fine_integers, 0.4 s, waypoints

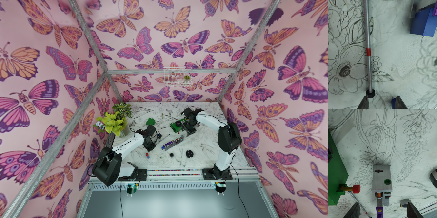R 285 -106 96, -13 23 -96, -88 -47 1, 57. L 183 179 60, 4 -15 -99, -80 -59 6, 31. Camera -114 77 889, 65 0 -76, -1 -100 0
28517,-10594,9626,-25653,15459,3531,5683,18279,17940,6047,27026,-13598,1522,3144

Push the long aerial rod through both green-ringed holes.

28549,-10627,9842,-25626,15406,3487,5784,21168,17445,6768,26786,-13712,3488,3218
